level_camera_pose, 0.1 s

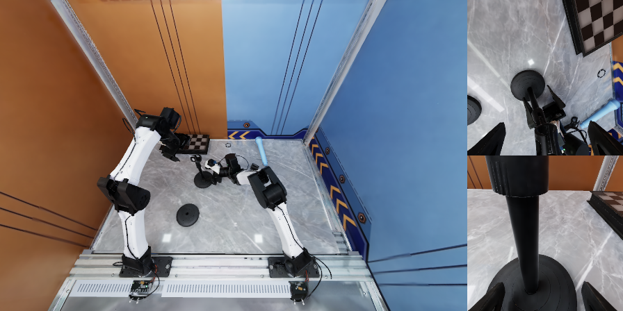R -160 747 491, -96 28 9, 8 -4 100, 78. L -252 564 498, 12 95 29, 42 -31 85, 86. Camera 796, 0 77 64, 100 0 0
R460687373404528509508496600078 L437641375512595529542469585086

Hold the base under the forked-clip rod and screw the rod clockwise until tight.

R459692370405531503503500600079 L442646374496597526533477592086
